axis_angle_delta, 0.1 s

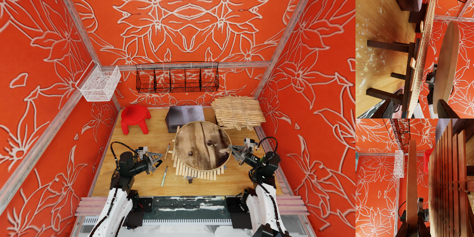R 223 -220 231, 64 77 0, 1 -1 -100, 9. L 190 152 180, 49 -84 -24, 18 -17 97, 53. Camera -159 35 909, 66 2 -75, 0 -100 -3

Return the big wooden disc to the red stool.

right position: 0.0 0.0 0.0; rotation: -0.50 -0.62 0.61 0.1; gripper: 0.0
left position: -1.1 -2.6 5.4; rotation: -0.60 -0.60 -0.53 16.7; gripper: 5.4
